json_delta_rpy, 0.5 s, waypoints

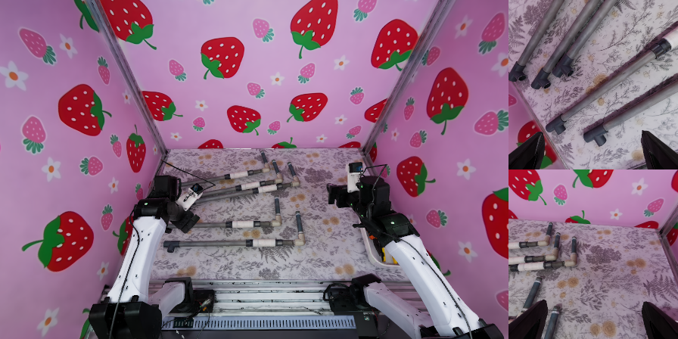R 309 -256 266, 87 8 -49, 8 -100 -1, 92. L 252 315 184, 42 2 -91, -58 -77 -28, 93. Camera -133 45 894, 64 1 -77, -1 -100 -2

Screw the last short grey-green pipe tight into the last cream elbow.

{"done": true}
